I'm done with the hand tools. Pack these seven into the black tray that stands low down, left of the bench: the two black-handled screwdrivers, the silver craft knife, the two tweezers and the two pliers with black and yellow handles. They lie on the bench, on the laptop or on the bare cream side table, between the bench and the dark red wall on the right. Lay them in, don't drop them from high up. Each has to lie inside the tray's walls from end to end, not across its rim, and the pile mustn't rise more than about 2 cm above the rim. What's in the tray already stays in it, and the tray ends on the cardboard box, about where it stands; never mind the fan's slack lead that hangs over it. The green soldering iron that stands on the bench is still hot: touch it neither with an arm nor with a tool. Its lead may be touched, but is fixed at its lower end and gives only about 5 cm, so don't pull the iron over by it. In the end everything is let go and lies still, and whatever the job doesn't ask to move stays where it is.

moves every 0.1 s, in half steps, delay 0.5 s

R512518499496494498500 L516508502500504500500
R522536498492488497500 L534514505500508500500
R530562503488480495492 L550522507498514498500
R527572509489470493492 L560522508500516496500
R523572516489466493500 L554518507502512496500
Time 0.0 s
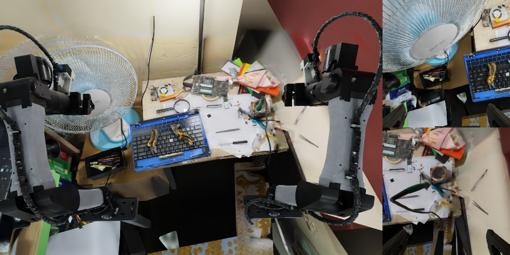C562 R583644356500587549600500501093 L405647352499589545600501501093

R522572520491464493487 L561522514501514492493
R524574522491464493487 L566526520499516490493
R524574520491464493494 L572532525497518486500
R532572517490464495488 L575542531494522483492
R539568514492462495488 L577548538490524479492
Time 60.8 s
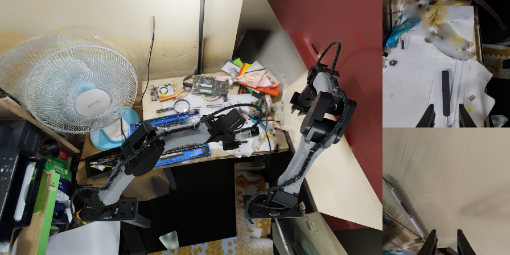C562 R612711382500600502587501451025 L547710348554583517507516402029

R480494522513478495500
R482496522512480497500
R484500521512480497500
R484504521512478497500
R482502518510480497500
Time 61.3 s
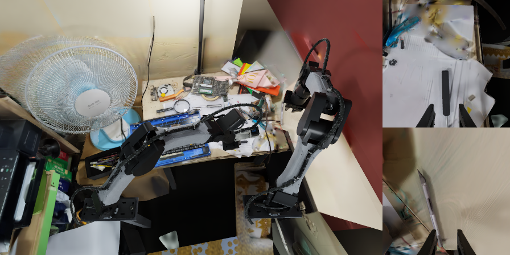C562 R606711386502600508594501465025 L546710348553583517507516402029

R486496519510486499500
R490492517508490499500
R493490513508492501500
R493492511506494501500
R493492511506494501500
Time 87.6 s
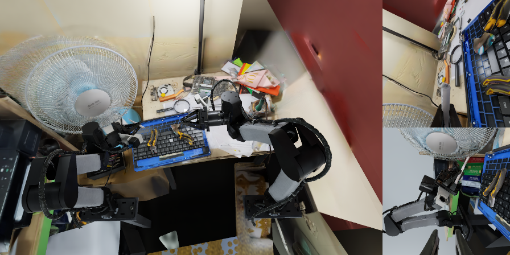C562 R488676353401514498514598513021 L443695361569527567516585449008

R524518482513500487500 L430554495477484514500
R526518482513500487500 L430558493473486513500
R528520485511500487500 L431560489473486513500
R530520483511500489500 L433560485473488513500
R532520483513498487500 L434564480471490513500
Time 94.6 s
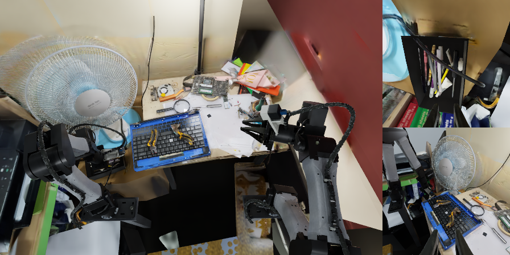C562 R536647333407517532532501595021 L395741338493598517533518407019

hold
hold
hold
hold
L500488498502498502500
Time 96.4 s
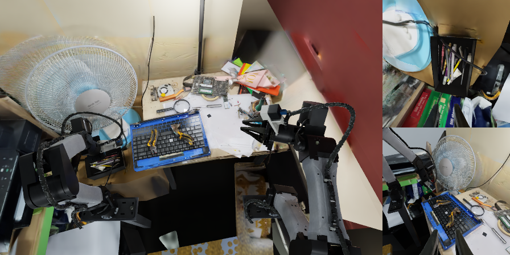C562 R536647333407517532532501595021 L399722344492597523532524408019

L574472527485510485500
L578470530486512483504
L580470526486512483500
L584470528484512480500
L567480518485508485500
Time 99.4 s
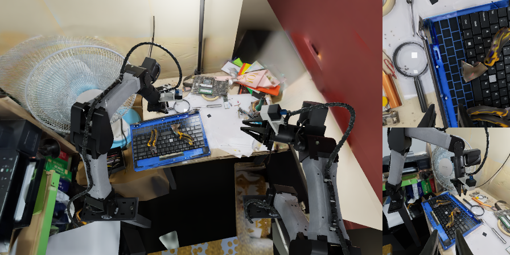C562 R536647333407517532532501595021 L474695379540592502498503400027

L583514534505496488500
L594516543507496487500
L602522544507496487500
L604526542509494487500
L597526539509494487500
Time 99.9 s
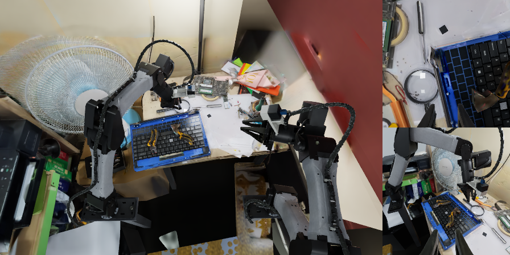C562 R536647333407517532532501595021 L486695383544590503498504400027

L589532539509492487500
L581534540509492489500
L573536539509492491500
L565534534509494493500
L552528527509494495500
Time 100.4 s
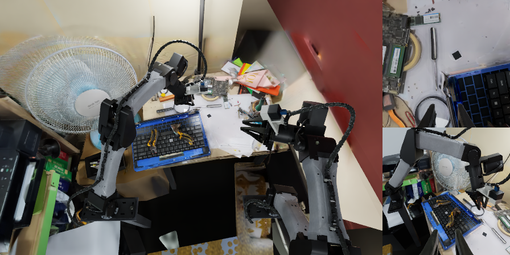C562 R536647333407517532532501595021 L502697390550586508500509400027

L540528522509494495500
L532530519508496497500
L530534519508496497500
L527542515506496501500
L525550510
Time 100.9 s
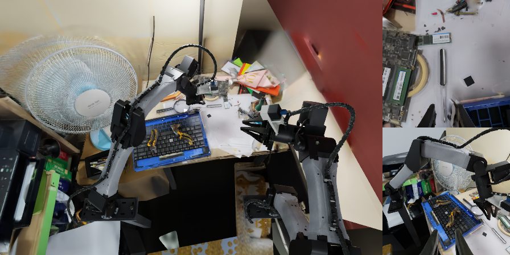C562 R536647333407517532532501595021 L512702394554584511504511401027

L525552508
L525552508
L522546506
L520538506
L518530506
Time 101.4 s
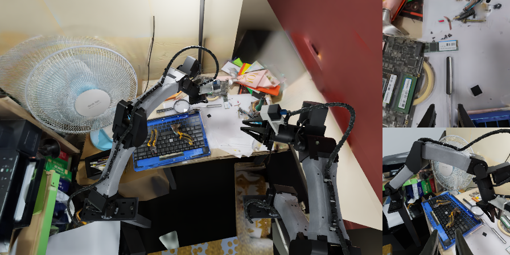C562 R536647333407517532532501595021 L515703397556582515506515401027

L518528506
L518528506
L518530506
L516526504
L510516503
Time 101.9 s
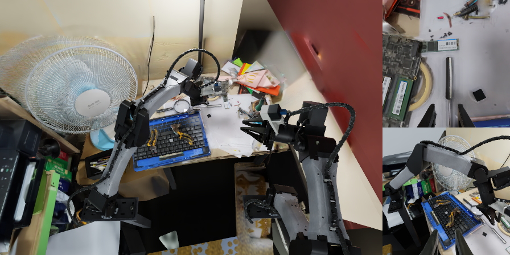C562 R536647333407517532532501595021 L515706397555582515506514401027

L505498507
L501490508
L499490506
L500490504
L500492504
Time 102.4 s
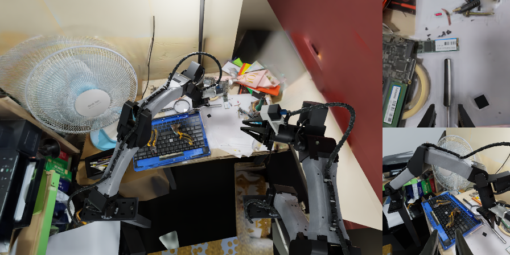C562 R536647333407517532532501595021 L517711397554583515506514401027

L500492502
L498496502
hold
hold
L500510500
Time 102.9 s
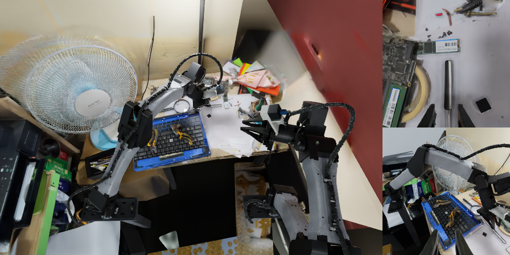C562 R536647333407517532532501595021 L518710397554582516506515401027

L498522500500502498500
L498530500
L498538498
L498534496
L500526498
L497530494
L495534491
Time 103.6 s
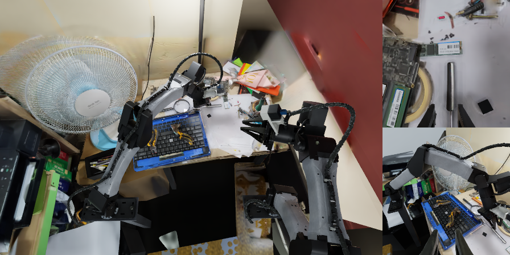C562 R536647333407517532532501595021 L518711398555582517506516402027

L495540489496504502500
L495538489
L497530494
L495530491
L495526491
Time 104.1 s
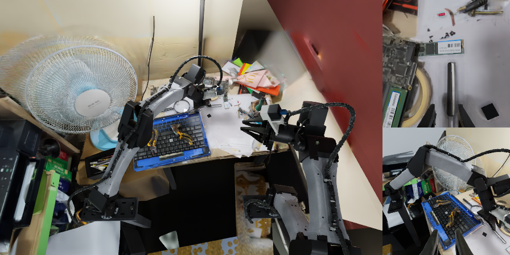C562 R536647333407517532532501595021 L518713398555581518506517402027

L495528491496504502495
L495526491496504502495
L495526491496504502490
L495524491494502501490
L497518494496502502490
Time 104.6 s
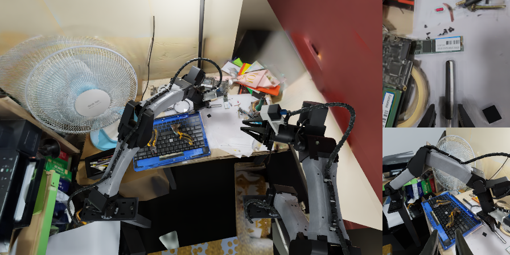C562 R536647333407517532532501595021 L518715398555581518506518402027

L496510496498502500493
L496502498498500500494
L496502498498500500495
L496504498498498502495
L496502498498498502495
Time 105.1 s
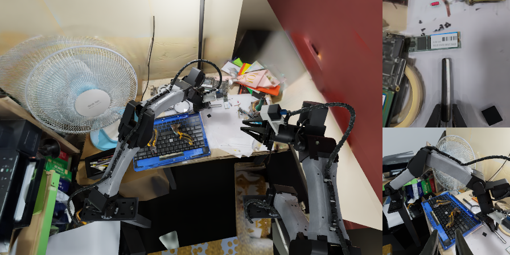C562 R536647333407517532532501595021 L518718397555582516505516401012

L496502498498498502505
L496502498
L496502498
L496502498
L496502498
L496502498
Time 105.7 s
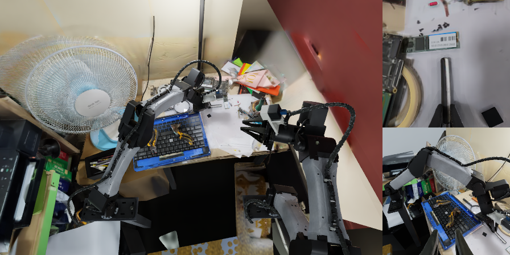C562 R536647333407517532532501595021 L518718397556581516505516401011

L496502498
L496502498
L496502498
hold
L490480497
L484458494
L465444487
L448428481500500502500
L435418482502502500500
L433412485507502495500
L431414487509504493500
L427422483509504491500
L458430494511506489500
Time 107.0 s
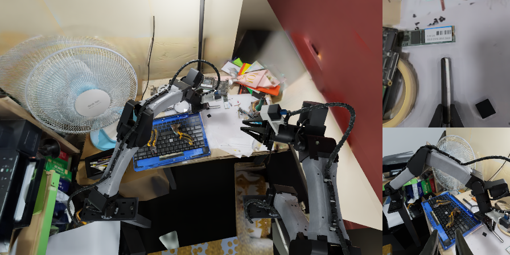C562 R536647333407517532532501595021 L513718393553584512505510401011

L465430493513508487500
L465426493515508485500
L465428489513508485500
L456426496515506485500
L452428497515506485500
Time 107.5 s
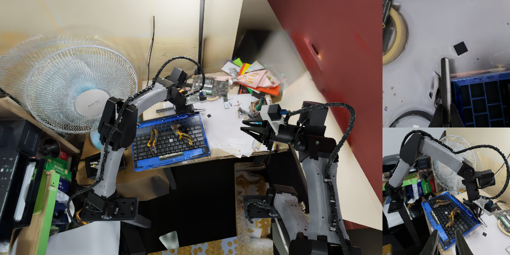C562 R536647333407517532532501595021 L495713387549587508508505400011

L449434489515506487500
L445436487515506489500
L443436486515506489500
L441438486513506491500
L465444493513506491500
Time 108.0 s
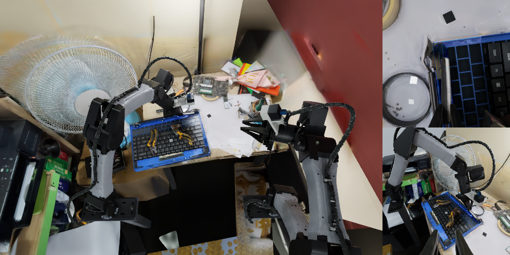C562 R536647333407517532532501595021 L483710382549587507509503400011

L463444490513504491500
L457446486513504493500
L442444480513502495500
L454444494513502495500
L455444492514500497500
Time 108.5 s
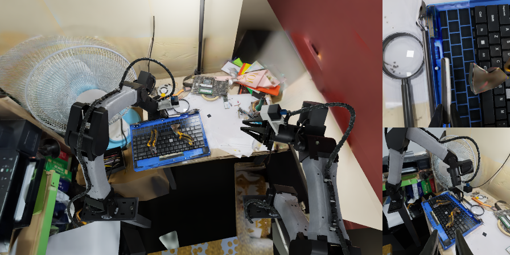C562 R536647333407517532532501595021 L467707377548588507511502401011

L451448485512500499500
L436448478512496503500
L451450489514498503500
L449454487514498505500
L443460482513496509500
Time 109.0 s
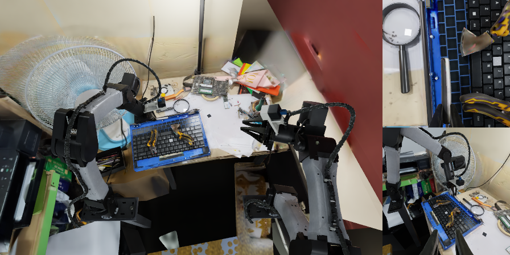C562 R536647333407517532532501595021 L455704373546588508514502401011

L428462475511492511500
L420466472513490513500
L422472470515492513500
L429480469513492513500
L431490469513494511500
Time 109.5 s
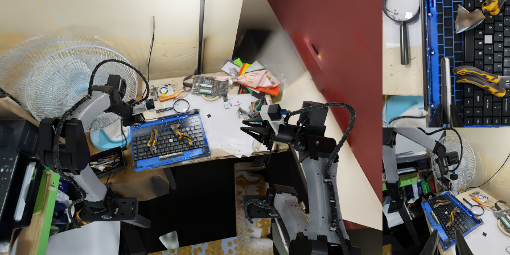C562 R536647333407517532532501595021 L445701368543590510519502402011

L433498469515496510500
L442498476515498510500
L443502482517500508500
L443506486519502508500
L454504494519502508500
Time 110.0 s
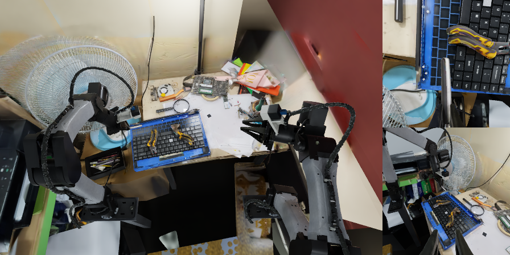C562 R536647333407517532532501595021 L428700358535593514530503405011

L454510494519504508500
L450514495519504508500
L456508500520504506500
L454516502520504506500
L454522502519506508500
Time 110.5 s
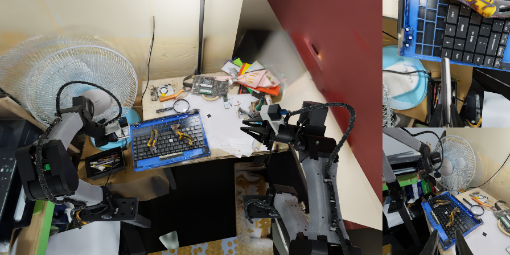C562 R536647333407517532532501595021 L417706349531594514535502406011

L459518504520506506500
L459528506518506506500
L455538508518508506500
L459540506516506504500
L459546508516506504500
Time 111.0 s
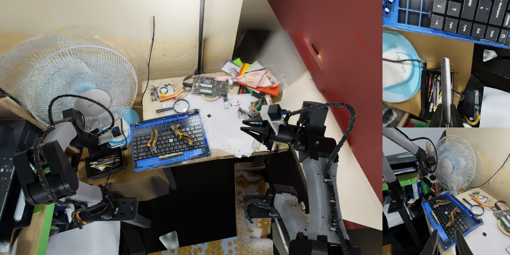C562 R536647333407517532532501595021 L408714341529594516538504408011

L458550516518508506500
L464538521518508506500
L466540523518508506500
L465542529518506506500
L465552527516506506500
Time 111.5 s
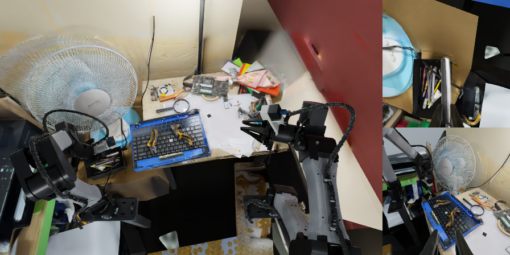C562 R536647333407517532532501595021 L401724336529594517539505408011

L469556527516504506500
L471552531518506506500
L468550535518504506500
L470550539518504506500
L472548541518504506500
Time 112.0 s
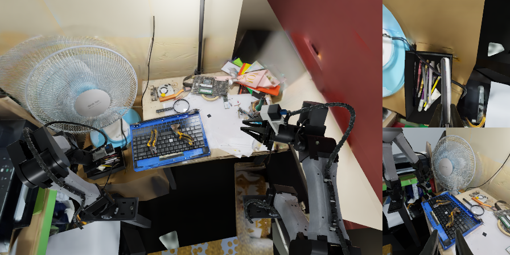C562 R536647333407517532532501595021 L396736334529594517539505408011

L473548546518504506500
L473546552518504506500
L471544553517504508500
L473540554517504508500
L477532550518504506500
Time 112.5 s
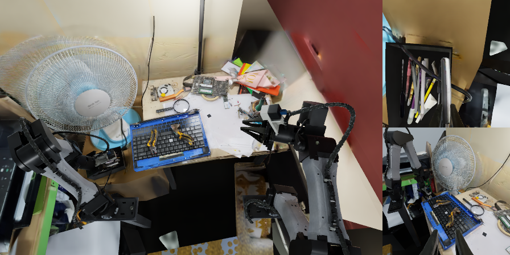C562 R536647333407517532532501595021 L394749333530594517539504408011

L479526546516502506500
L482518542514502503500
L484512541514502503500
L486504537512502503500
L491500531510502503500
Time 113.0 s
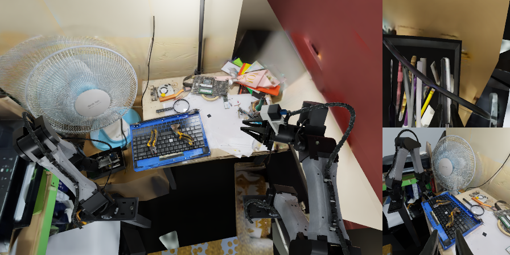C562 R536647333407517532532501595021 L393760335529594518538506408011

L491496529510502501514
L491496527510502501511
L491496527510502501507
L493496527508502501500
L496496524508502501500
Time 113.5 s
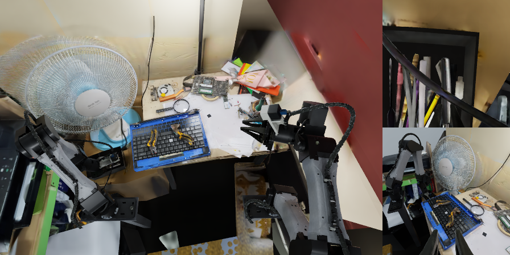C562 R536647333407517532532501595021 L391763337527594520538509408011

L500498516506502499500
L506490505
L504482498
L505466494
L503450490
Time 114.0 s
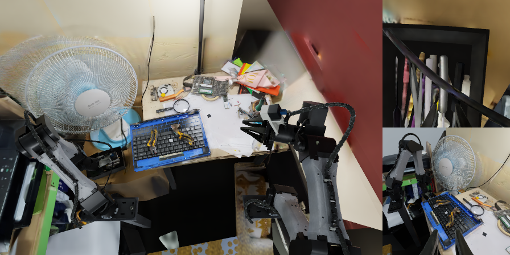C562 R536647333407517532532501595021 L390763339526594522538511408022

L503436488
L503432488
L510436483
L514438479
L516440477496504500500
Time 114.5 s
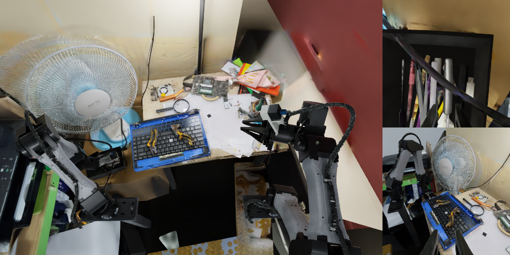C562 R536647333407517532532501595021 L391761340527593524538512408022

L518440480494504499500
L520442480494504499500
L520446480494504499500
L518464480492504499500
L514480481492502499500
